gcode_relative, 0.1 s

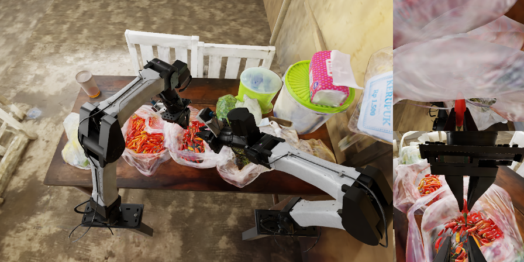R 257 5 180, 40 77 -49, 89 -46 -1, 21. L 298 62 151, -21 -34 -92, 88 -47 -3, 10. Camera -112 6 831, 50 2 -87, 4 -100 0

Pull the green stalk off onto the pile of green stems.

T1 G91 G1 X0.3 Y-0.1 Z0.0 A0.0 B-0.2 C0.0 S20.4
T2 G91 G1 X-0.4 Y0.4 Z0.9 A-0.1 B-0.1 C0.1 S7.5
